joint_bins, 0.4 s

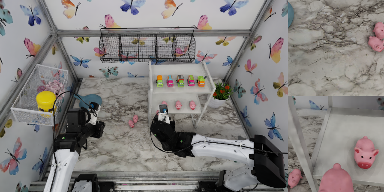R joints 65 85 54 -3 53 28, 286 -18 211, 93 10 -36, 11 -99 1, 25. L joints 0 48 47 -45 12 11, 252 278 201, 68 -19 -71, -26 -97 1, 45. Camera -126 68 872, 63 -1 -77, -1 -100 1

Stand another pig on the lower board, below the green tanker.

108 146 137 156 107 108 59 128 128 128 128 128 128 130
